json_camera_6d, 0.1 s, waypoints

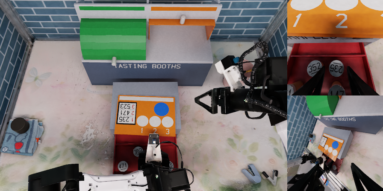R 184 8 646, -63 -2 78, 77 -10 62, 75. L 34 207 801, 2 -31 95, 100 1 -2, 53. Camera 867, -1 -45 -89
{"right": {"position": [0.184, 0.008, 0.646], "rotation": [-0.065, -0.994, -0.083, 0.775, -0.103, 0.624], "gripper": 0.075}, "left": {"position": [0.034, 0.207, 0.801], "rotation": [0.004, -0.952, -0.306, 1.000, 0.009, -0.015], "gripper": 0.053}}

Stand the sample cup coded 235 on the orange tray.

{"right": {"position": [0.184, 0.009, 0.646], "rotation": [-0.073, -0.994, -0.079, 0.772, -0.107, 0.627], "gripper": 0.076}, "left": {"position": [0.034, 0.212, 0.810], "rotation": [-0.008, -0.954, -0.301, 1.000, -0.003, -0.017], "gripper": 0.053}}
